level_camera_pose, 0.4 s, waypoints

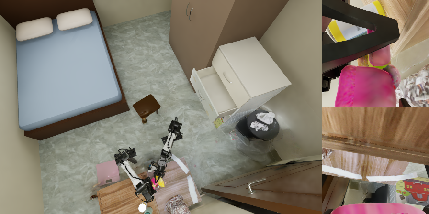R -70 1522 -51, 37 93 9, -48 10 87, 85. L -29 1495 -21, -26 23 -94, 41 90 11, 43. Camera 1778, 0 92 40, 100 0 0
R482880237537593509452510587085 L493874245474523406541590511043

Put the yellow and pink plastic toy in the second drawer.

R480874237536593511452509587094 L493874245474524406541591512000
